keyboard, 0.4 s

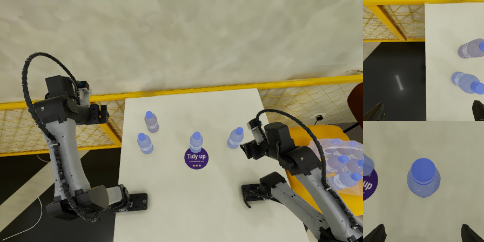R 269 745 315, -26 79 55, 91 0 42, 81. L -341 604 367, -4 89 46, 100 0 9, 93. Camera 919, -2 87 49, 100 3 0

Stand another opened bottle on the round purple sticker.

R> a17 f51 w38
